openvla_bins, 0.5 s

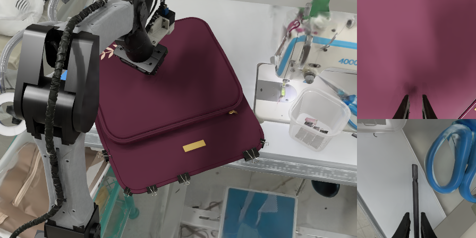R 453 62 938, -25 29 92, 60 -70 39, 16. L -65 -113 963, 17 33 93, 83 46 -31, 19. Camera 821, 0 -58 -82

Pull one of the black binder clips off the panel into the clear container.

98 125 73 136 125 151 74 128 128 128 127 128 128 1
